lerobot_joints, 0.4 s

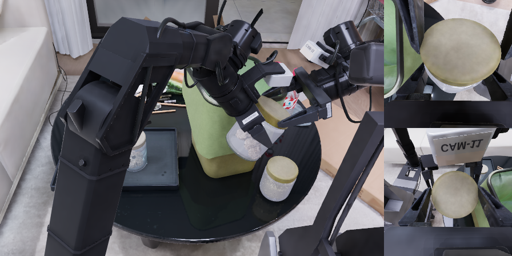R joints 28 115 -103 38 56 -51, 322 1 359, -16 90 -41, 99 16 -3, 82. L joints -37 108 -93 37 -23 35, 317 26 313, 14 -61 -78, -97 -23 0, 86. Camera -130 191 719, 73 -5 -68, -1 -100 6
{"right_j1.pos": 27.9, "right_j2.pos": 114.6, "right_j3.pos": -103.3, "right_j4.pos": 37.5, "right_j5.pos": 55.9, "right_j6.pos": -51.2, "right_grip.pos": 81, "left_j1.pos": -36.7, "left_j2.pos": 108.1, "left_j3.pos": -92.8, "left_j4.pos": 36.9, "left_j5.pos": -23.1, "left_j6.pos": 34.7, "left_grip.pos": 85}

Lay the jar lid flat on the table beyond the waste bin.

{"right_j1.pos": 26.6, "right_j2.pos": 114.9, "right_j3.pos": -109.4, "right_j4.pos": 44.0, "right_j5.pos": 56.9, "right_j6.pos": -52.5, "right_grip.pos": 59, "left_j1.pos": -36.7, "left_j2.pos": 108.1, "left_j3.pos": -92.8, "left_j4.pos": 36.9, "left_j5.pos": -23.1, "left_j6.pos": 34.7, "left_grip.pos": 62}
